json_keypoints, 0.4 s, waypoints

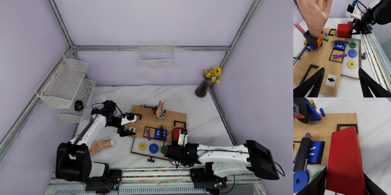R 170 -146 82, 70 -9 -71, -18 -98 -4, 58. L 231 130 178, -1 -84 -54, -100 1 0, 80. Camera -119 71 883, 63 -2 -77, -2 -100 1
{"right": {"points": [86.3, -134.5, 166.7, 176.9, -107.4, 83.2, 163.2, -184.0, 79.8]}, "left": {"points": [232.7, 231.5, 242.5, 181.4, 131.1, 177.8, 281.5, 129.9, 177.6]}}

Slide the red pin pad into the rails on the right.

{"right": {"points": [96.9, -140.3, 153.5, 188.5, -141.8, 73.7, 180.5, -178.1, 74.0]}, "left": {"points": [232.9, 231.7, 242.2, 181.7, 131.3, 177.5, 281.6, 130.1, 177.4]}}
